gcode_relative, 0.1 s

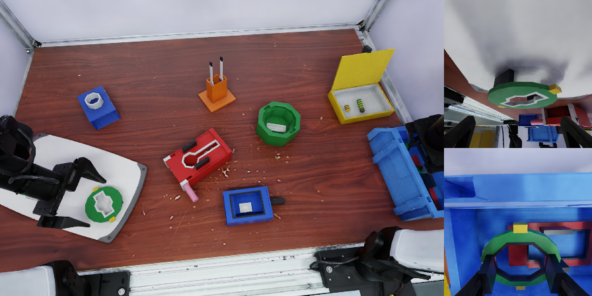R 217 -481 78, 3 -27 -96, -100 -2 -3, 68. L 179 278 65, -13 -49 -86, 97 -23 -2, 95. Camera 10 11 617, 44 -5 -90, -9 -100 0

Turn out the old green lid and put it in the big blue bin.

T1 G91 G1 X-0.4 Y0.0 Z-2.6 A0.3 B0.5 C0.2 S57.5
T2 G91 G1 X-0.3 Y-0.4 Z-1.4 A0.0 B0.0 C0.0 S95.6
